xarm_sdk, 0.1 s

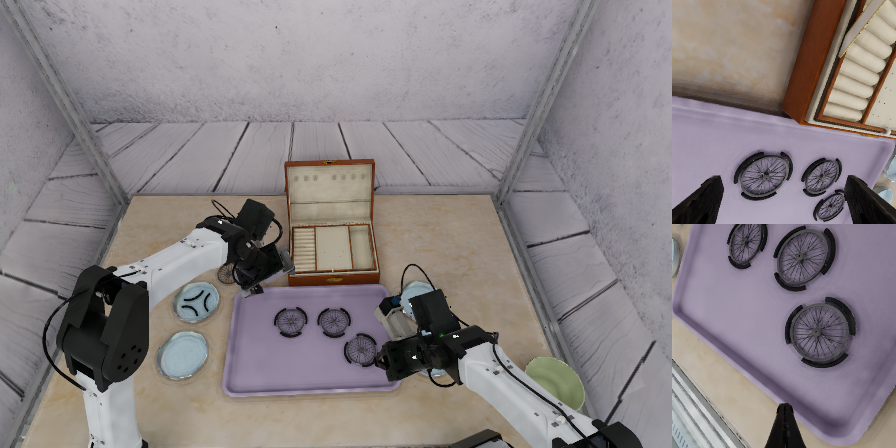R 198 -150 82, 20 57 -80, 43 -78 -45, 0. L 389 73 93, 21 -31 -92, 34 -87 37, 84. Camera -120 -51 869, 66 -2 -75, -1 -100 1
right.set_servo_cartesian([198.4, -150.3, 82.4, -150.6, -23.8, 16.1])
right.set_gripper_position(0)
left.set_servo_cartesian([389.1, 73.5, 93.0, 158.1, -4.6, 23.1])
left.set_gripper_position(774)

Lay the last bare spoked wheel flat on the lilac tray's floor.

right.set_servo_cartesian([196.3, -144.4, 82.2, -154.2, -28.1, 23.1])
left.set_servo_cartesian([391.8, 106.4, 75.5, 166.8, -1.8, 19.4])
